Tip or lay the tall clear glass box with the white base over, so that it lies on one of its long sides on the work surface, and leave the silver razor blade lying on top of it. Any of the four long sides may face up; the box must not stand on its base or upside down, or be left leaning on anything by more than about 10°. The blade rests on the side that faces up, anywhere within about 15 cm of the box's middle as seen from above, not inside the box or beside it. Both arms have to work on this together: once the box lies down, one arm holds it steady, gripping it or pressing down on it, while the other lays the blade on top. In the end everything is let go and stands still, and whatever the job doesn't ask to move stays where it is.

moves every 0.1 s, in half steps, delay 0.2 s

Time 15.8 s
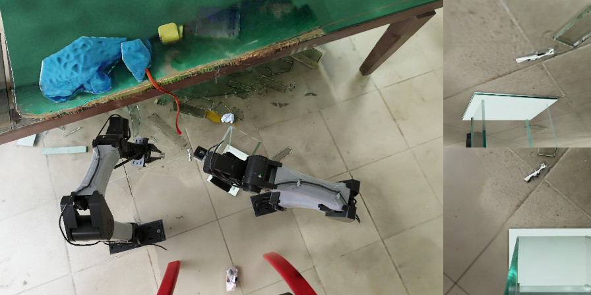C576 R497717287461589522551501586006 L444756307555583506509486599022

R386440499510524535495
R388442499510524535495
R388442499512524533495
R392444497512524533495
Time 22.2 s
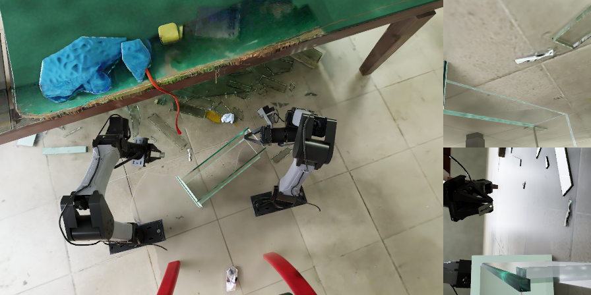C576 R525752324402520501520597513014 L444756307555583506509486599021

R492512500493508516500
R494510500493508516500
R496508502491508513500
R496510502491508513500
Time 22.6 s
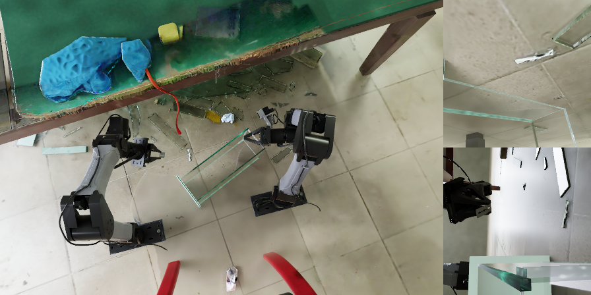C576 R525755324402518502518598512014 L444756307555583506509486599021

R496506502491508513500
R496506502493508512500
R496506502493508512500
R496506502493508512500
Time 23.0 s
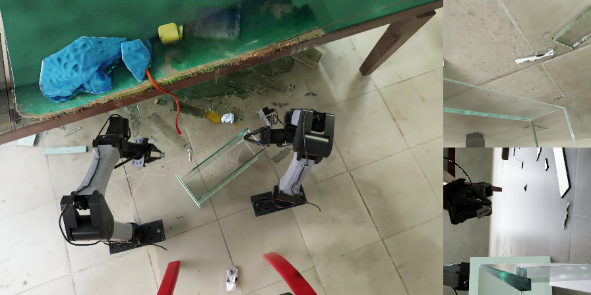C576 R525755324401517502517598511014 L444756307555583506509486599021

R496506502491508511500
R498506500493506510500
R498506500496504506500
R498506498496504504500
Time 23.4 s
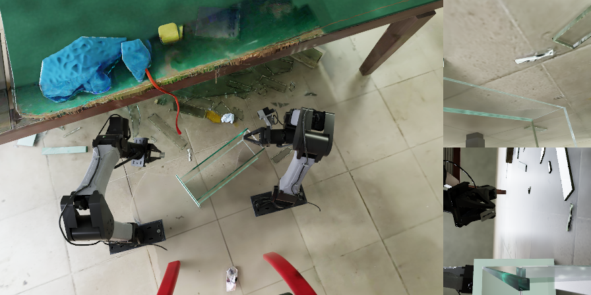C576 R525755325401515503515598510013 L444756307555583506509486599021

R498506498496502504500
R498506498496502504500
R498506498
R500506496
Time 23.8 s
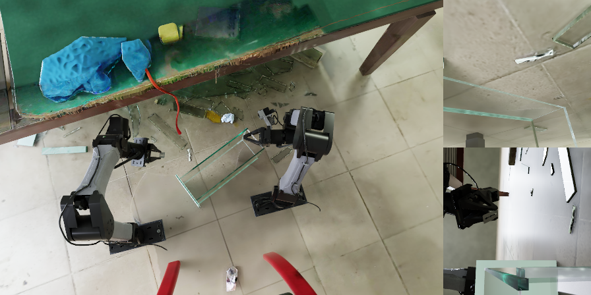C576 R525755325401513504513599509012 L444756307555583506509486599021

R500506496
R500506496
R498506496 L505492490509504509500
R498506496 L509486483517508519500
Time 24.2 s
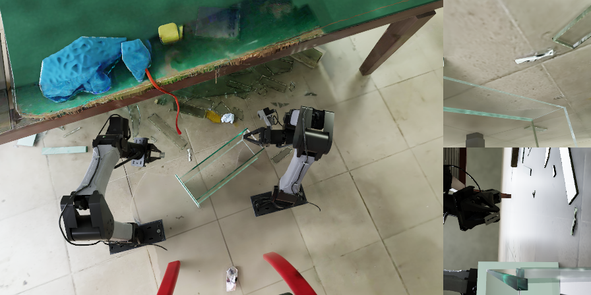C576 R525755325401512505512599509012 L444756307555583506509486599021

R500506496 L526460470534518538500
R500506496 L543436457547526553500
R500506496 L559414457547532557500
R498506494 L562410464541530557500
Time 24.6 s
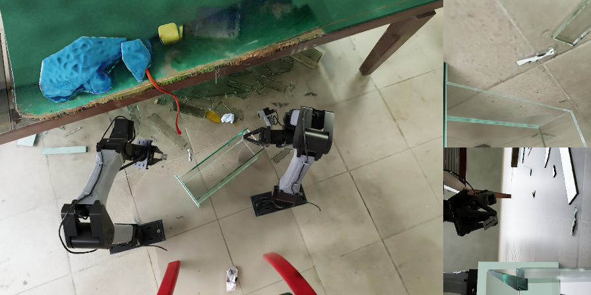C576 R525755325401512505512599509012 L448752305546588511519479596021

R500506496 L566418464527528558500
R500506496 L572418464519528557500
R500506496 L577442457508532565500
R498506494 L577478453500532574500
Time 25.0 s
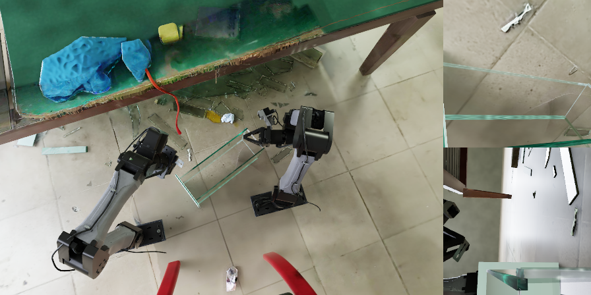C576 R525755325401512505512599509012 L465737299529593522548466581021

R498506494 L557524453495528576500
R500506496 L534546460498524572500
R500506496 L502546474500514560500
R500506496 L491536485505510548500
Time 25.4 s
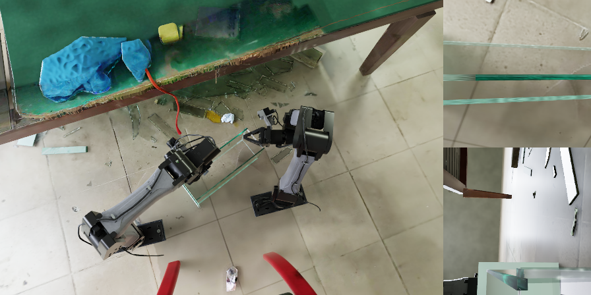C576 R525755325401512505512599509012 L485733292506598520573482566021

R498506494 L480530495506504532500
R498506494 L478530499507502522500
R500506494 L476532501505500514500
R500506494 L476542499503500512500
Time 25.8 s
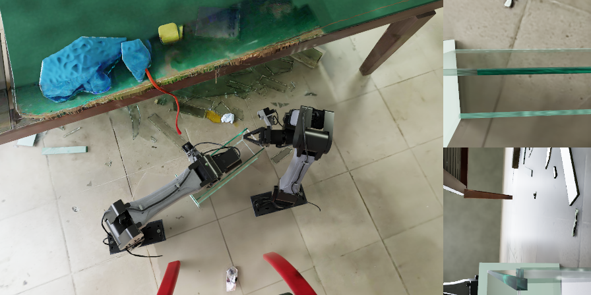C576 R525755325401511506512599509012 L488741289488597520579497561021

R500506494 L482542499503500510500
R498506494 L488536501504500508500
R498506494 L490530503506500506500
R500506494 L488530501504500508500
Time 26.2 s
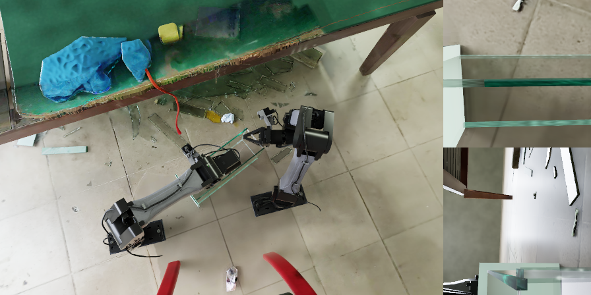C576 R525755325401511506512599509012 L487745289486597519579500561021

R500506494 L486528501504500508500
R500506494 L486524501504500508500
R498506494 L486520499504502508514
R498506494 L484516499503502510512
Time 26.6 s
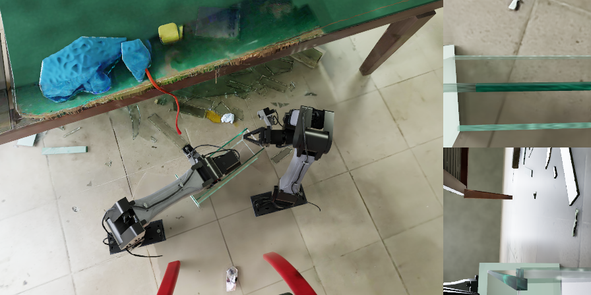C576 R525755325401511506512599509012 L487748289486597520579498562021

R498506494 L484514499503500510507
R500506494 L482514499503500510500
R500506494 L484514497501502510500
R500506494 L486512497502502508500
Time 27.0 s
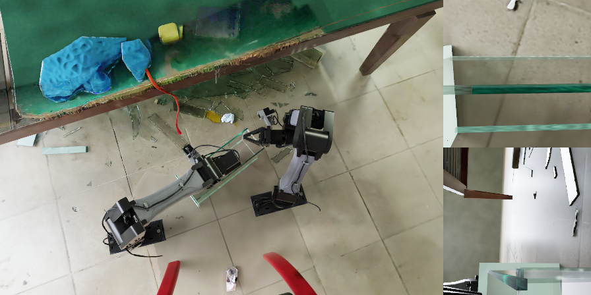C576 R525755325401511506512599509012 L487748289486597520579498562034

R498506494 L492506500
R498506494 L494502500
R498506494
R500506494
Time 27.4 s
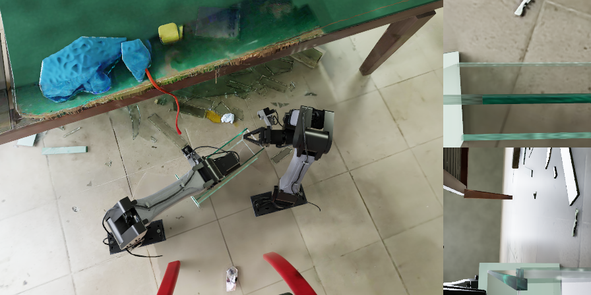C576 R525755325401511506512599509012 L486750289483596521579500561034

R500506494
R500506494
R498506494
R498506494
R500506494
R500506494
R500506494
R498506494
R498506494
R500504498498498498515 L500486498
R502504502498498498515 L500474500
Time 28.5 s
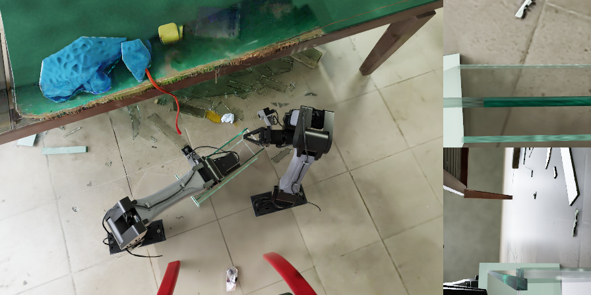C576 R525755325401511506512599509012 L485750289483596521579501561034

R512498499496498498517 L500452498
R520488497494498498509 L500430498
R540480496496498496505 L494410494
R558472496496498496500 L485406487
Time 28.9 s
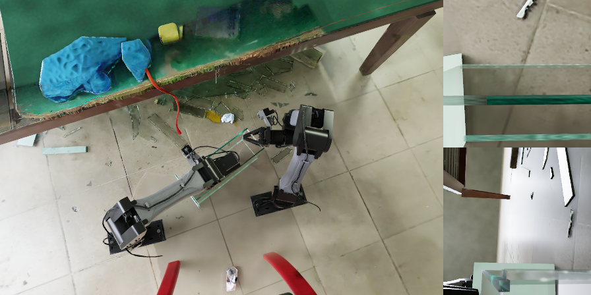C576 R525757325401512506512599511032 L485748289483596521579501561034

R571468490498496492500 L471412476
R573466482499494488500 L464414470
R565464478501490484500 L462422466
R559462478501490482500 L464428468
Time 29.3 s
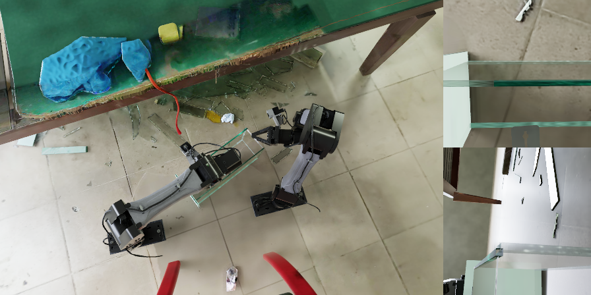C576 R535757327402516510517597515034 L485738289482596521579501561034

R543460479503490484500 L472442474
R533456482503490486500 L479454481
R519458485500490492500 L487462487
R511460487496492496500 L491466491
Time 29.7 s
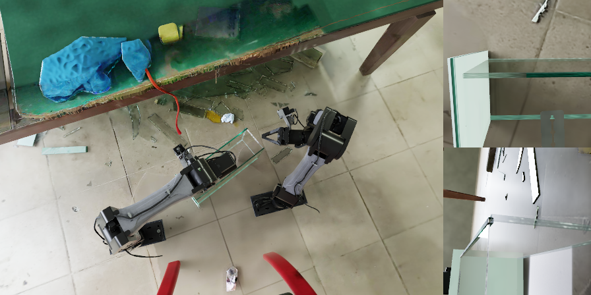C576 R544757326403524510525595520034 L481732285481596521580503561034

R505460488494494498500 L494468494
R503460488494496500500 L494468494502498494500
R503458490494498500500 L496468496502498494500
R502458492494498500500 L496468496502498494500
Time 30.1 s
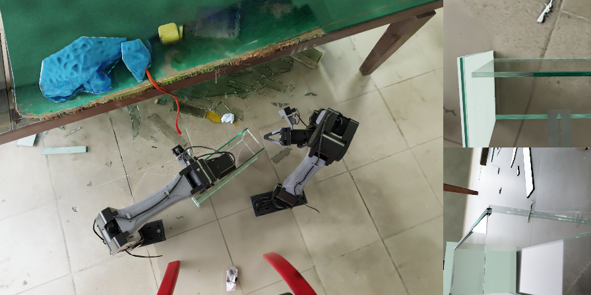C576 R545757325404526508528594522034 L480732284480596520580504560034

R500462492494498502500 L496472496502498494500
R498472492490498503500 L496482496
R496484492490500505500 L498494496
R498490494492500504500
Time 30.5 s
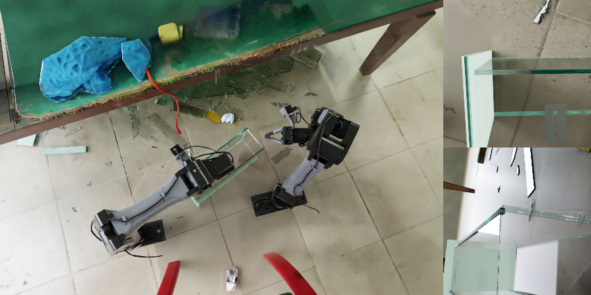C576 R546754325404528508529593524034 L479728284483596521580501560034

R498494496 L502504500
L504504500
L504504500
L504504500
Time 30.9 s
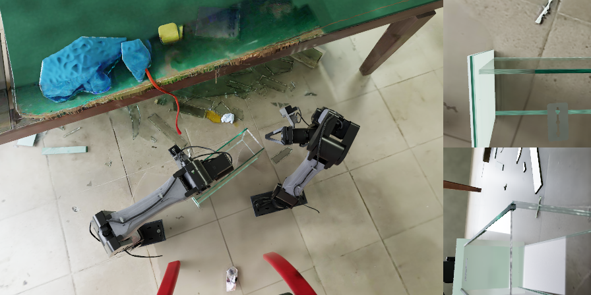C576 R546752324404527506527594520034 L479727284483596521579501561034

L504504500
L504504500
L504504500
L502504502
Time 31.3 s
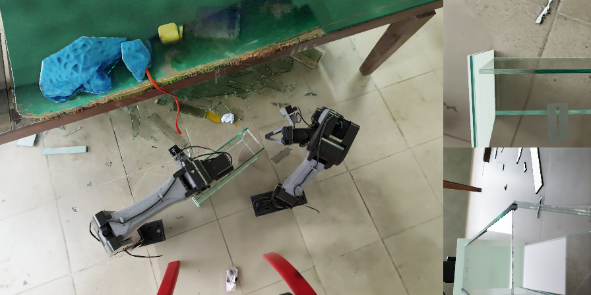C576 R546752324404527506527594520034 L479727284483596521579501561034

L502502502
L502502502
L502502502
hold
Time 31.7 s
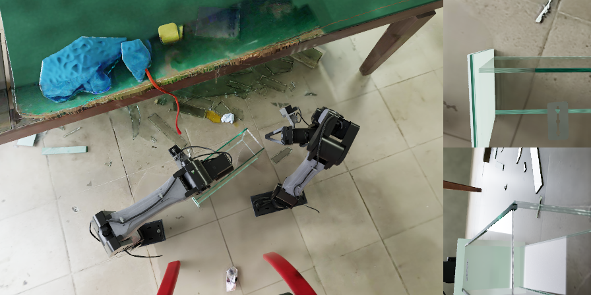C576 R546752324404527506527594520034 L479727283483596521579501561034

hold
hold
hold
hold
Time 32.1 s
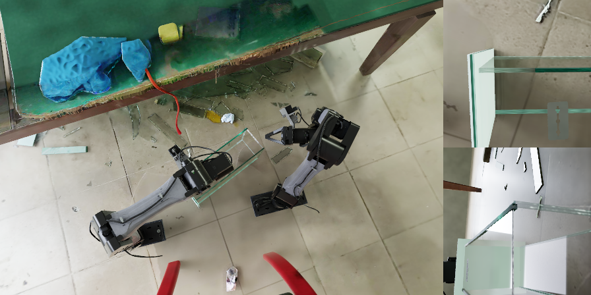C576 R546752324404527506527594520034 L479727283483596521579501561034

done
